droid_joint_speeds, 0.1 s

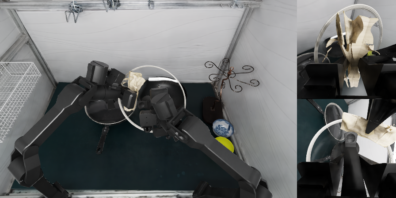R joints 47 69 78 -42 23 -69, 289 -98 345, 82 29 -50, 50 7 86, 27. L joints -37 95 107 -45 15 -4, 346 -9 372, 50 -70 -52, -72 -66 20, 19. Camera -136 -66 890, 65 -2 -76, -2 -100 0

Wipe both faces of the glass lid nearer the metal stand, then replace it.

[-0.05, 0.00, 0.02, -0.01, -0.05, -0.03, 1.00, -0.03, 0.25, 0.50, -0.25, -0.03, 0.10, 1.00]
